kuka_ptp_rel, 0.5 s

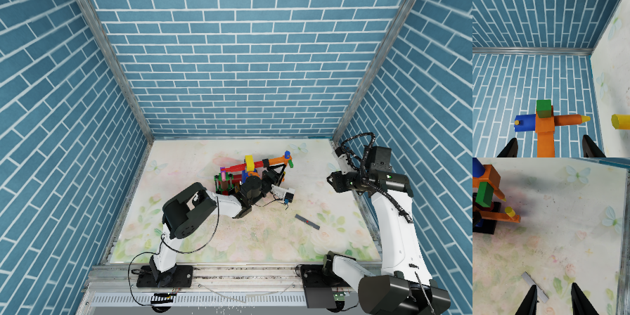R joints -15 62 68 -61 -18 -22, 275 -322 259, 60 14 -79, 23 -97 0, 30. L joints -54 118 63 58 -5 88, 348 -154 208, 65 -76 5, 0 -6 -100, 58. Camera -123 35 861, 64 0 -77, 0 -100 -1

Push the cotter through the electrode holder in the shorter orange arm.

L: PTP_REL {A1 0.09, A2 -0.17, A3 0.15, A4 -0.49, A5 0.18, A6 0.04}
L: GRIP(58.0)
